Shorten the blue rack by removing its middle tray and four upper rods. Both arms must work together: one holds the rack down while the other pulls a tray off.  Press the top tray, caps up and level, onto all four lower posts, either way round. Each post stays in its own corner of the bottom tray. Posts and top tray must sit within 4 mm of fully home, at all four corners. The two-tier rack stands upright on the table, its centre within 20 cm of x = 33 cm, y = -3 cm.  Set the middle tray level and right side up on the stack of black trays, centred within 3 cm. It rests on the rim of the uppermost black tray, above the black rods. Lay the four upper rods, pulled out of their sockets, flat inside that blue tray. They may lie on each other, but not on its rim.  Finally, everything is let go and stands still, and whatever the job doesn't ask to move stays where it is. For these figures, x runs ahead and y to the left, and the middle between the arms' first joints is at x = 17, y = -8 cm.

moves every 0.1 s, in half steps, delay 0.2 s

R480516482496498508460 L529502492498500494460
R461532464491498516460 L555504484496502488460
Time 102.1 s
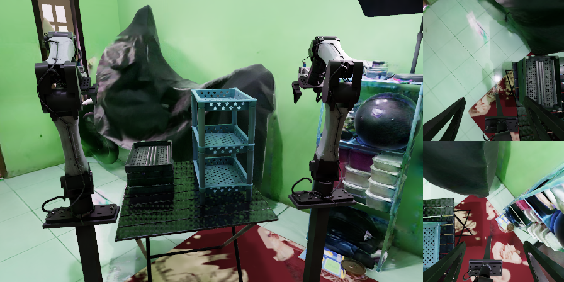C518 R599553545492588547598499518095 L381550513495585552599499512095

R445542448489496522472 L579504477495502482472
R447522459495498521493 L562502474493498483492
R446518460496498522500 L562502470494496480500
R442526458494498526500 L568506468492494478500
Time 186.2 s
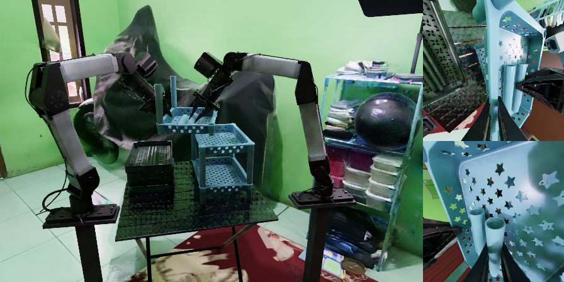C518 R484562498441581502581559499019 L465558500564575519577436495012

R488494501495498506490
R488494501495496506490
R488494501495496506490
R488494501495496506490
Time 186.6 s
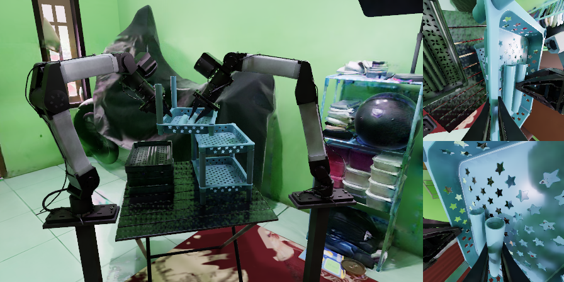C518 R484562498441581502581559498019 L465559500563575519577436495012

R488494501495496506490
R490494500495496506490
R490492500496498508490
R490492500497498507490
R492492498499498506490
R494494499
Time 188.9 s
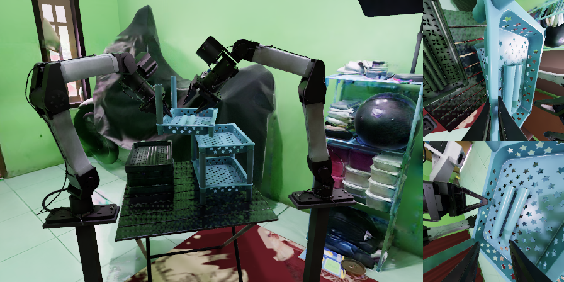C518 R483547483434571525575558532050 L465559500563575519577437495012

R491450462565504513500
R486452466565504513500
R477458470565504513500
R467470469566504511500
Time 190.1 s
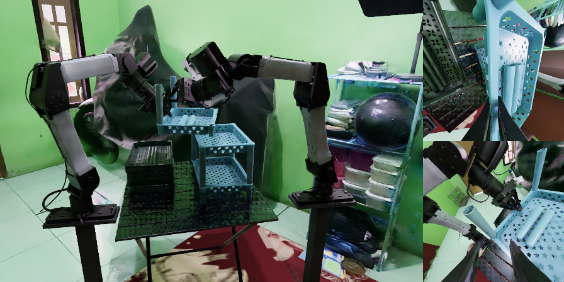C518 R473538465425534557566530569050 L465559500563575519577436495012

R485492486522502504500
R485494486521502502500
R485494486519502504500
R488496486518500502500
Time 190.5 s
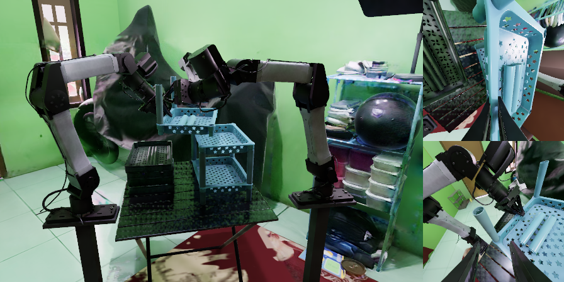C518 R471537463424527560565524572050 L465559500563575519577436495012

R493498490514502503500
R498498494509502503500
R499500496507502503500
R502502496
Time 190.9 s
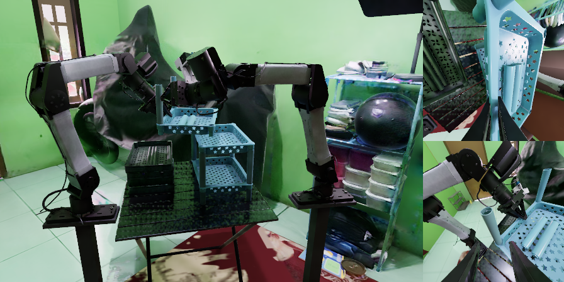C518 R469536462424522561565520573050 L465559500563575519577436495012

R502500496
R504498495
R505500497
R505500497
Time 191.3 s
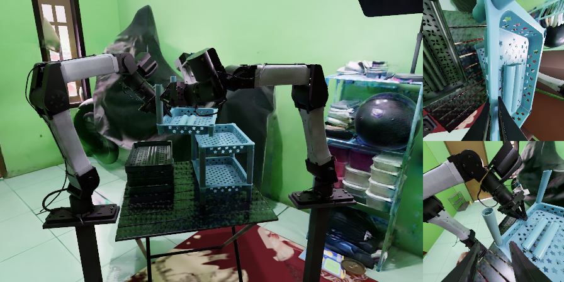C518 R469537462424522561565520574050 L465559500563575519577436495012

R504500495
R505500497
R504500495
R505500497
R505500497
R488502508517502500500
R473504521533502499500
R461506534545502498500
R452498543550502502500
R456486542538502506500
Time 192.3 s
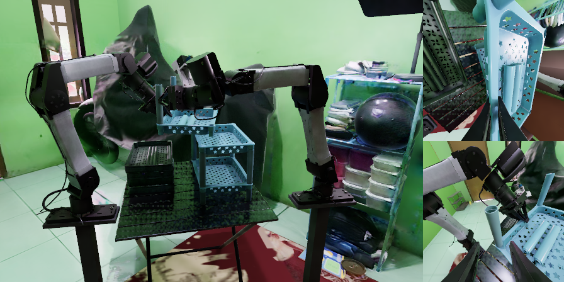C518 R466539463423517562564509577050 L465559500563575519577436495012

R466478531523502509500
R480474514510498508500
R489478502505498507500
R493484497502498506460
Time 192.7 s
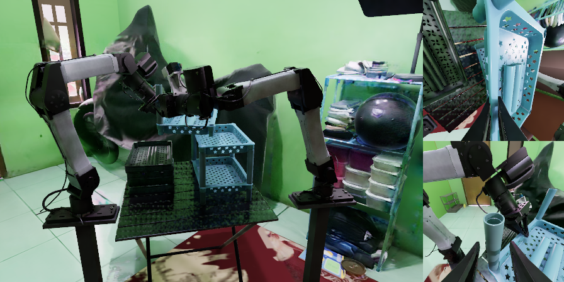C518 R460540470425507566566497575050 L465559500563575519577436495012

R495486496502498506460
R495488496499498506469
R497488499499498506482
R497488499499498506482
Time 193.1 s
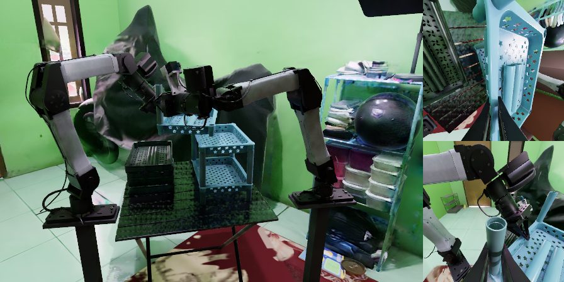C518 R460539469424506565565496576019 L465559500563575519577436495012

R498488497499498506482
R498484508485498506490
R500480517471498508490
R499476527457498508490
R501474533448498509490
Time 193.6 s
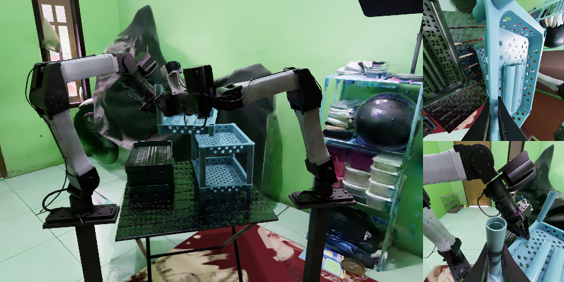C518 R460539470424509564564498577019 L465559500564575519577436495012

R504476538442500511490 L500504500
R506476540437502514490 L498506501
R507476542436504517490 L498506501
R507476542435506518490 L497506502
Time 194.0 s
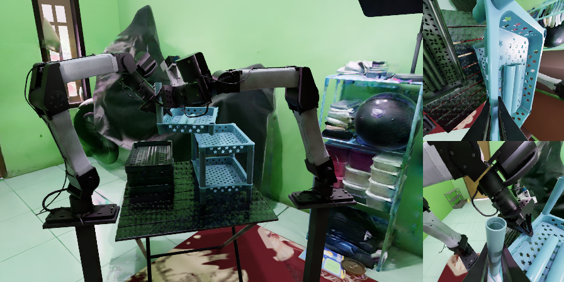C518 R459539473423525559563514576019 L465558500564574519576435496012

R507492532438502509490 L498504501
R502510518440496500490 L499504503
R521526510442496494490 L499504503
R546534510442498489490 L498504501
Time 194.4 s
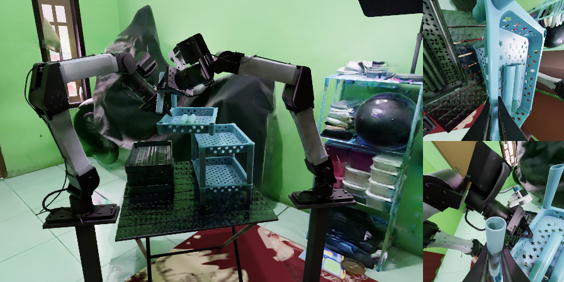C518 R460531481422533553563543565019 L465558500564574519576435496012

R564536509443502488490 L498504501
R577516510444504493490 L498504501
R585498514444504497490 L498504501
R587494518446506499490 L498504501
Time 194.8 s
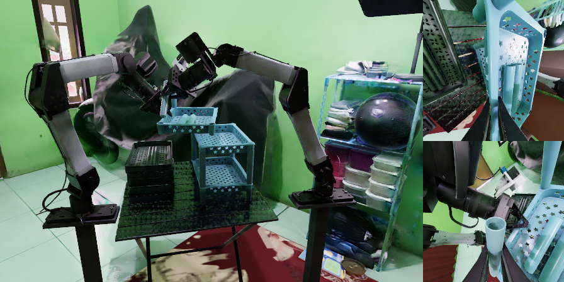C518 R465539484427552543568553551019 L465558500564574519576436496012

R580512520444504497490 L498504501
R571530519444504493490
R562550520444502490490
R556556522446500491490
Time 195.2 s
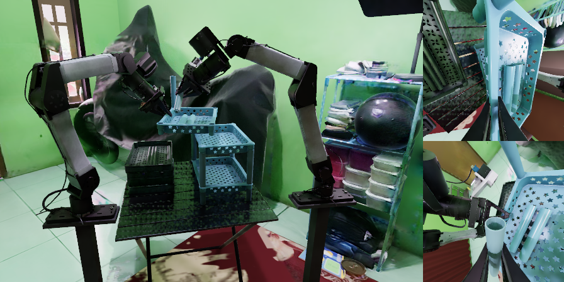C518 R477540490430564532571562532019 L465558500564575519577436496012

R542536508461498496490
R537528504461496500490
R531520506463496503490
R531522506466496504490
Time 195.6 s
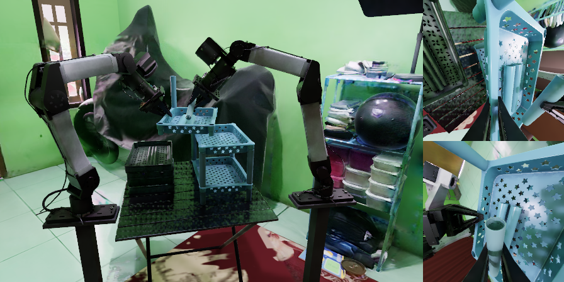C518 R484550496436575520577562516019 L465558500563575520577436495012

R520516508472498505490
R509510496476498507490
R503506491478496508490
R503504491481496508490
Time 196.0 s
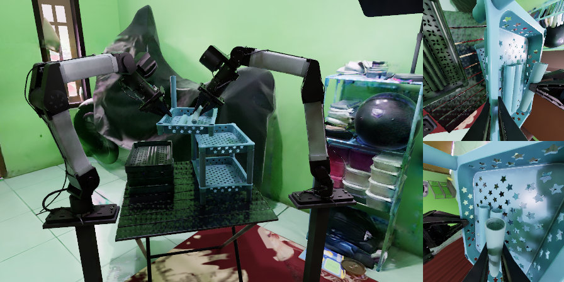C518 R488558499440579509580560505019 L464559500563575519577436495012

R499498491484498509490
R499498496487498506490
R497496492490498507490
R497502492489498505490
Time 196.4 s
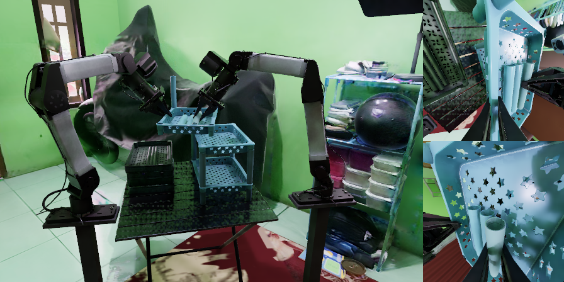C518 R488561498440580501580560501019 L464559500563575519577436495012

R497508495491500504490
R498506497491500504490
R496502498495500503490
R498498497
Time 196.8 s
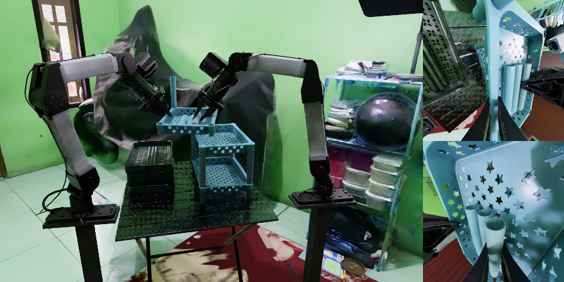C518 R487562497439580498580561499019 L464559500563575519577437496012

R498498497
R498498497
R498498497
R498498497
R498498497
R498498497
R498498497
R498498497
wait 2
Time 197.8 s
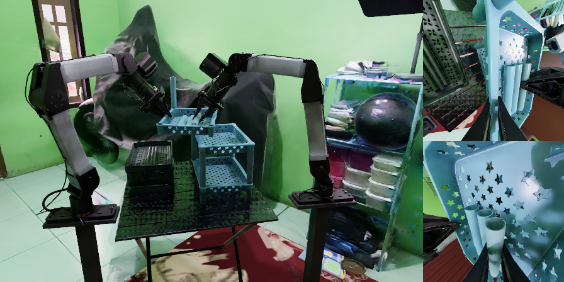C518 R487562497439579498579561498019 L464559500563575519577437496012

hold
hold
R502496499
R502494499
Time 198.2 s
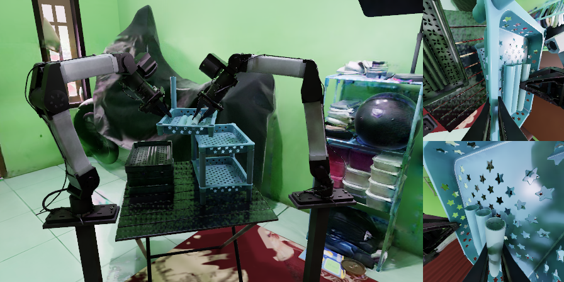C518 R487563497439579497579561498019 L464559500563575519577437496012

R500492500
R501492502
R501494502499500503514
R501494502499500503514
R501494502499500503512
R506496501 L501496502
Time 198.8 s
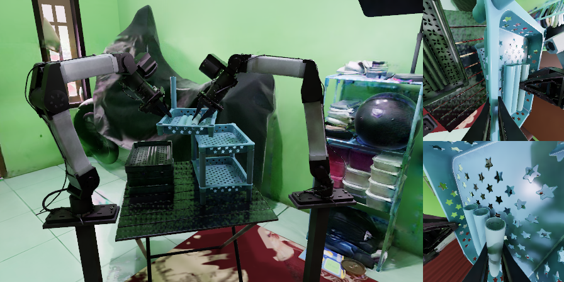C518 R486562497438578496578562498031 L464559500563576519577437496012

R507498500
R507498500
R518466502517500500500
R531432503534498503500 L503496501
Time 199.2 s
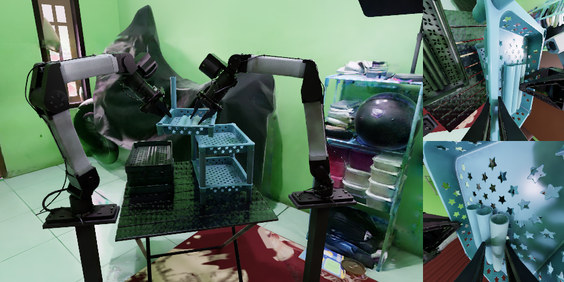C518 R486562497438578496578562498031 L464559500563576519577437496012

R533414509549496505519 L503496501
R527402515559494508519
R514416524563496507510
R503438537564498505500
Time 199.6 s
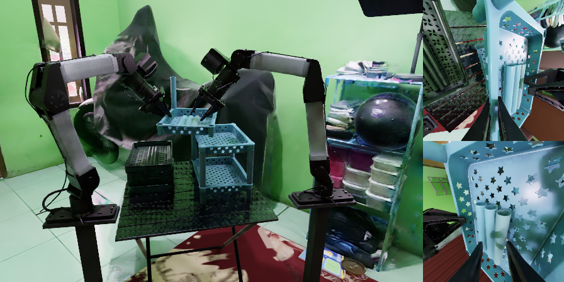C518 R488554497435576507576564509050 L464559500563575519577437496012

R495454542566498503500
R486448546568496507500
R480444548567496510500
R480446548567496510500
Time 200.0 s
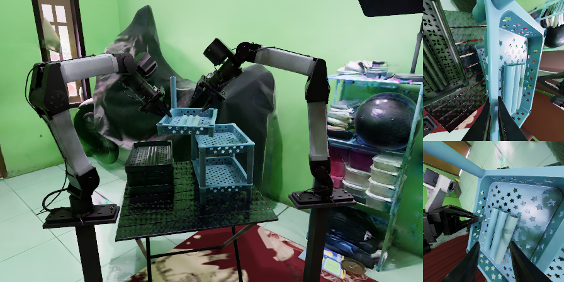C518 R487549501434571524575560528050 L464559500563575519577437496012

R478446549568498511500
R478444549568498511500
R474440550570496513500
R470438552568496514500
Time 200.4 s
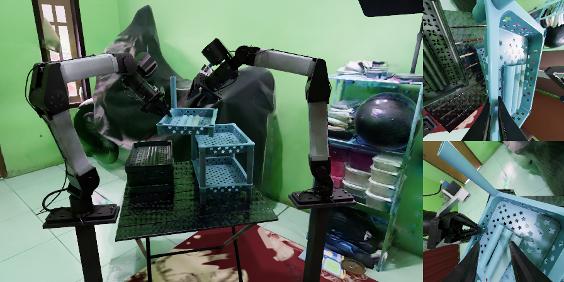C518 R483546508431560540572551547050 L464559500563575519577437496012

R470440552566498515500
R472442551559498515500
R477442548552500515500
R487442533539500514500
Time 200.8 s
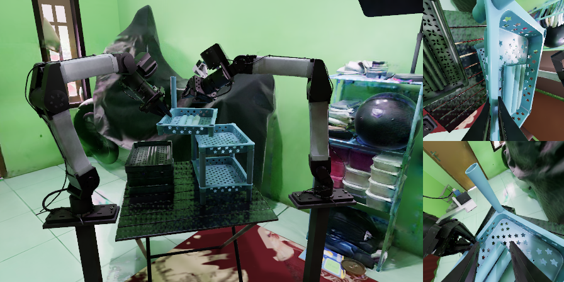C518 R478545513427546551568537563050 L465559500563575519577436495012

R491448533533502513500
R493456529530504511500
R495462528526504509500
R495466528526504509500
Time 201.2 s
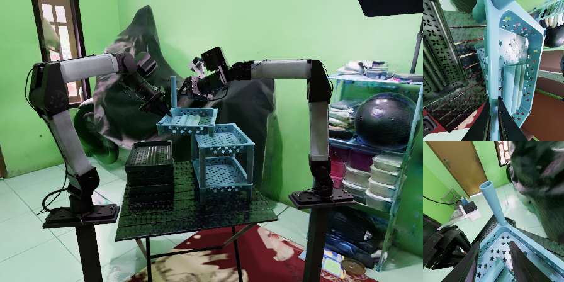C518 R474542517424535555565530570050 L465559500563575519577436495012

R495470528525504507500
R492478527523504506500
R494476523521504505500
R496480519515504504500
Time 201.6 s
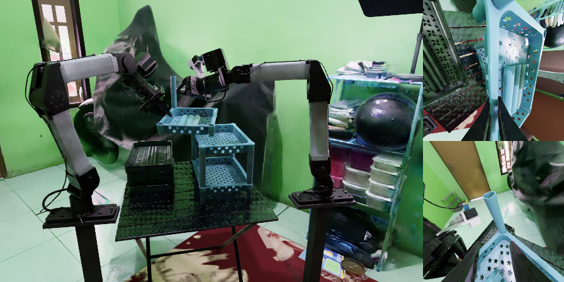C518 R473540520423527557563525573050 L465559500563575519577436495012

R499488516511504502500
R499494513508504502500
R501496512506504501500
R501498512504506499500
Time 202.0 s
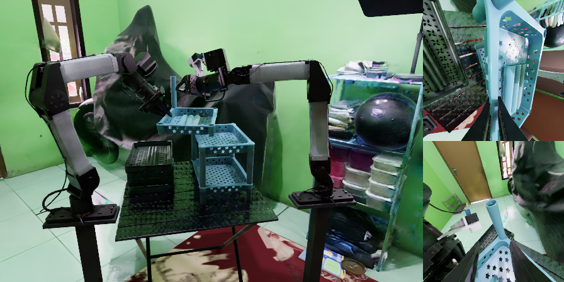C518 R472538521422523558563523575050 L465559500563575519577436495012

R501496512504506502500
R500494510504506502500
R500496510503504501500
R501496509503504501500
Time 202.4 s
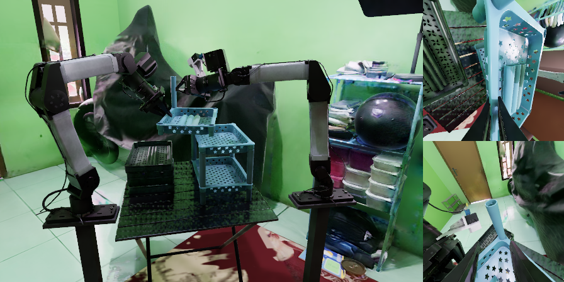C518 R472538521422523558563523575050 L465559500563575519577436495012

R501496509
R501496509
R501496509503504501500
R501498509
R490496521514506500500
R478496532526506499500
R468500542535506498500
R463504545541506496500
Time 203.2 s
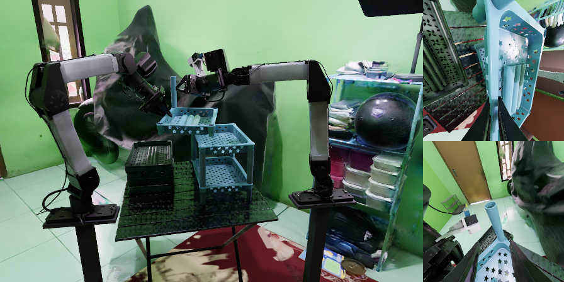C518 R472537523423520560563520575050 L465559500563575519577436495012

R463500542542504498500
R464492539543504499500
R468486534533502502500
R472484529521502502500
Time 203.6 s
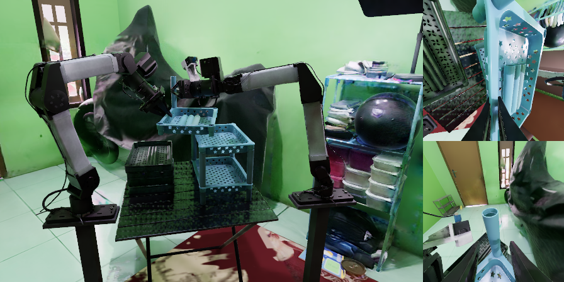C518 R466539529424511564565504576050 L465559500563575519577436495012

R481482518512502504500
R488474508509500506500
R494472502505500507460
R496474501505500507460
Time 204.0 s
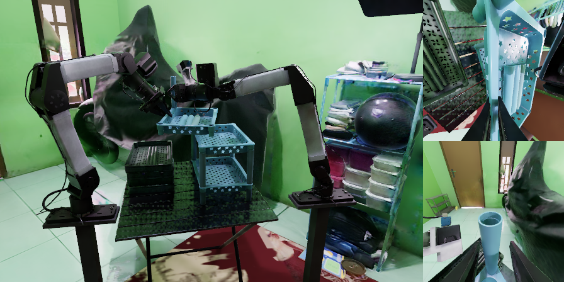C518 R463541533425507565565497576050 L465559500563575519577436495012

R496476501503500505469
R498480504503502505482 L496502498
R498480504503502505482 L496502498
R498480504503502505482 L498502497
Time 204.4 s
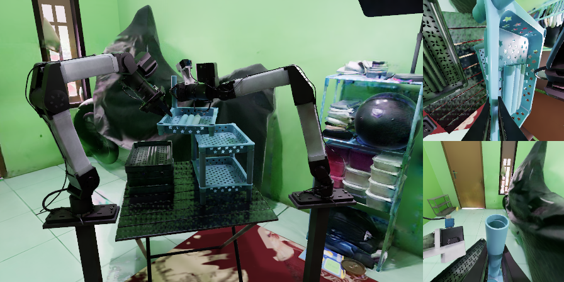C518 R462540532424506565565497576019 L465558501564575520577436495012

R501476512490502510490 L498502497
R505472521477500516490 L498502497
R509468530463500521490 L498502497
R512468535454498525490 L497504495
R512470535449500528490 L495508493
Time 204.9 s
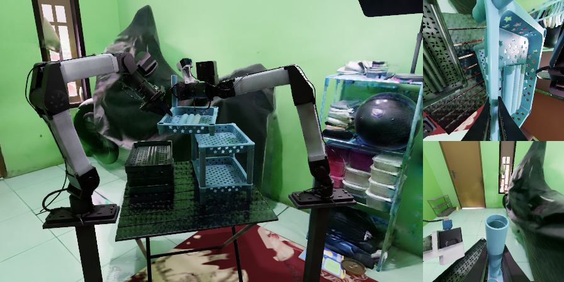C518 R463539534424510564565504576019 L465558501564574521576436494012

R515472536444500531490 L494510492
R517470539442504535490 L494510492
R520466540438504538490 L493510493
R521460541438506538490 L493512493
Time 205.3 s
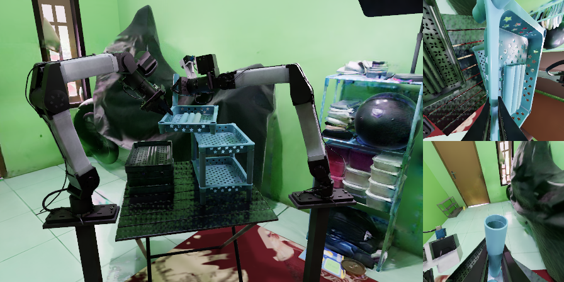C518 R464539538422520559563524574019 L465557501565573521576435495012

R520456540440506536490 L493510493
R530468508444504521490 L493512493
R532506466444496500490 L495508496
R538536435441490482490 L497506499
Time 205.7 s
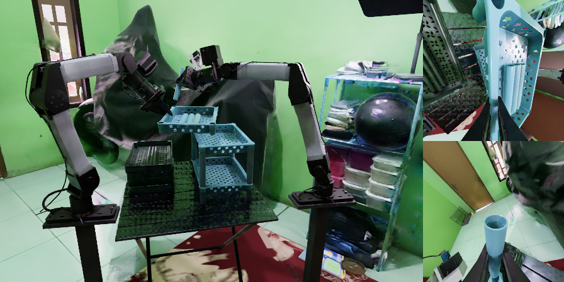C518 R469531546422520560560553560019 L465558500564575520577436496012

R546534419443488476490 L497506499
R555520414445490477490 L498504501
R560516410445490477490 L498504501
R563520405445492477490 L498504501
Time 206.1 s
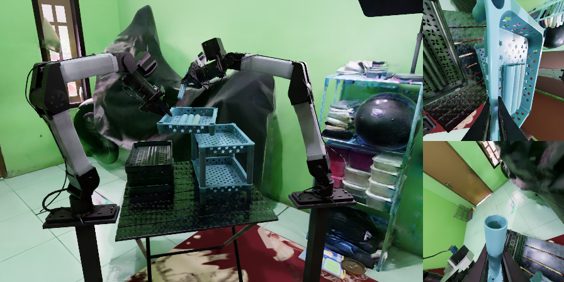C518 R473535540424541550564561547019 L465558500563575519577436496012

R566528401445492477490 L498504501
R559546396445494477490 L498504501
R557550393448494480490 L498504501
R549536406458496488490 L500504500
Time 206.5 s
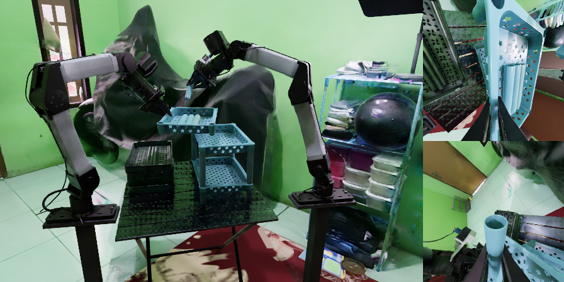C518 R481539529428559537569564533019 L465558500563575519577436496012

R546536408462498490490 L500504500
R541540408463500492490 L500504500
R535540413465500492490 L498504501
R534540411464500493490 L498504501
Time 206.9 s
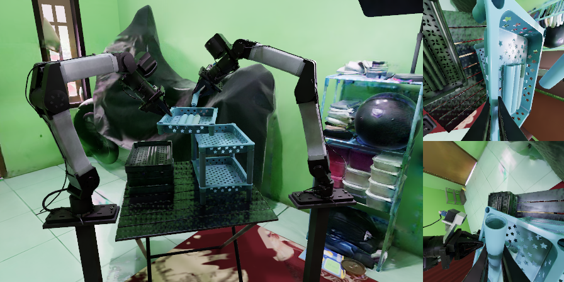C518 R486545517432569525573565522019 L465558500563575519577436496012

R531536415465502495490
R532534420468502495490
R523516438474502498490
R514514454478502500490
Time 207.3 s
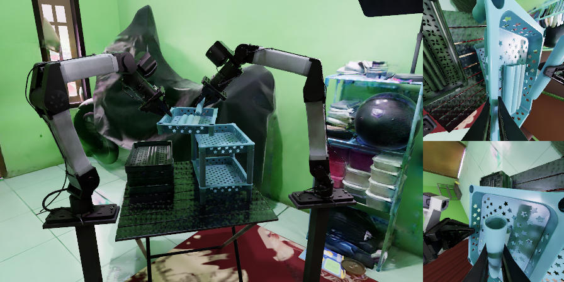C518 R490553506436575514577563511019 L465558500563575519577436495012

R509516464478500500490
R509524464477500499490
R506520467480498499490
R505512472484498501490
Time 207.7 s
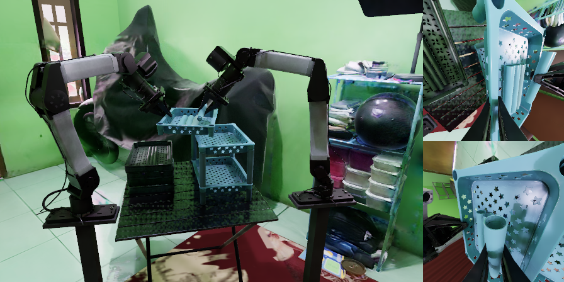C518 R491558501437578508578563504019 L465559500563575519577437495012

R504508478487498502490
R505508482487498502490
R504508485488498501490
R503510486487498499490
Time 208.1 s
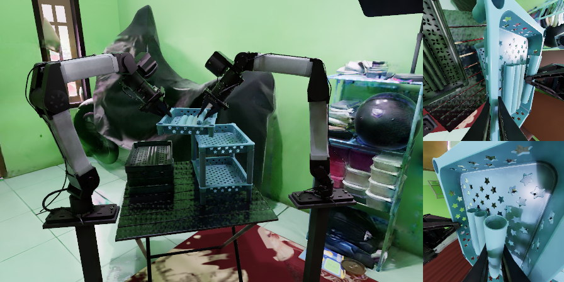C518 R491561499438578503578562500019 L465559500563575519577437495012

R503508486488498501490
R504508488490500500490
R506508491492500498490
R509506492493500497490
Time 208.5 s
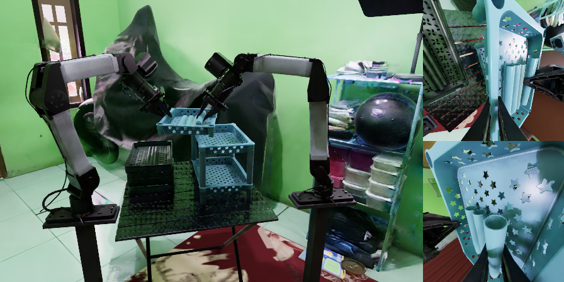C518 R490562498437578500578563499019 L465559500563575519577437495012

R509506492495500496490
R509506492495500496490
R509506492495500496490
R509506492495500496490
R509506492495500496490
R509506492495500496490
R509506492
R509506492
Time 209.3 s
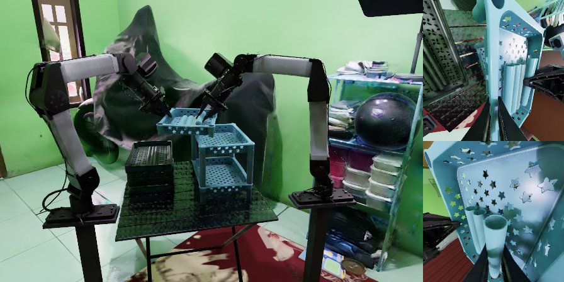C518 R490562498437577500577563498019 L465559500563575519577437495012

R508506494
R508506494
R509506496
R509506496
